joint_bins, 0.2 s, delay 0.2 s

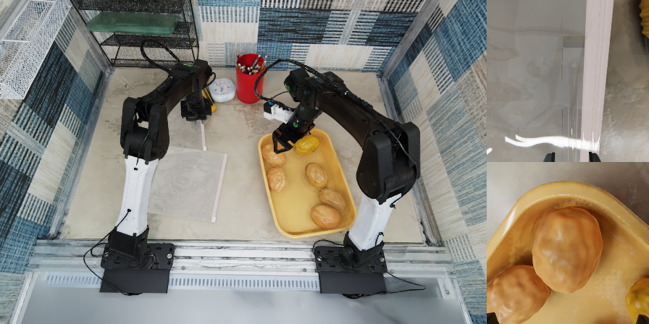R joints 23 111 94 -71 -13 -25, 330 -121 120, -6 23 -97, 74 -64 -20, 87. L joints -16 141 122 -67 -3 -25, 474 175 21, 6 2 -100, 16 -99 -1, 18. Camera -108 20 832, 46 -1 -89, 1 -100 2

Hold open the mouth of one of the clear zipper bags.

128 128 128 128 128 128 233 128 128 127 129 128 128 47
